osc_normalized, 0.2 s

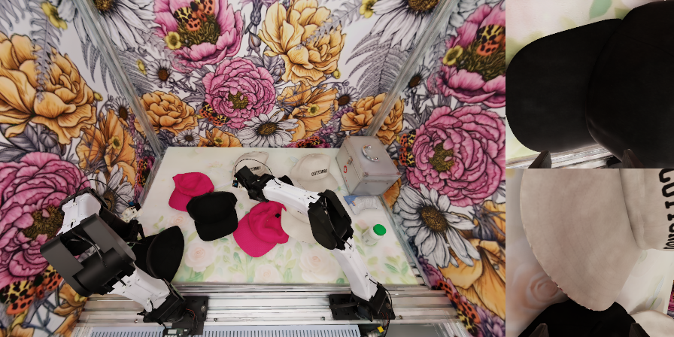R 452 12 57, 64 -16 -75, 73 -20 66, 56. L 191 469 93, -10 -26 -96, 5 -97 25, 49. Camera -60 58 795, 64 -1 -76, -1 -100 0

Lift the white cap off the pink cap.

[0.078, 0.014, -0.064, -0.003, -0.032, 0.006, -0.21, 0.088, 0.078, 0.232, 0.190, -0.141, -0.040, -0.39]
